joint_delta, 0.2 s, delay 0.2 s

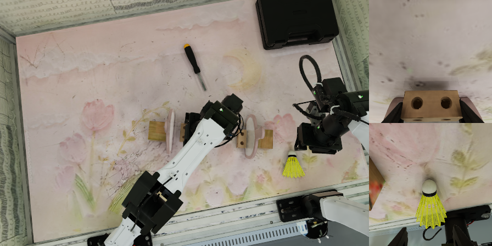R joints -3 87 63 -84 -6 16, 182 -298 99, -32 12 -94, -34 -94 0, 49. L joints -51 134 113 -82 -20 52, 299 34 35, 11 38 -92, -96 26 0, 59. Camera 216 59 832, 14 -3 -99, -19 -98 0

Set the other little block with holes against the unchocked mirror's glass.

R510521444584500500501 L533458405559490532459
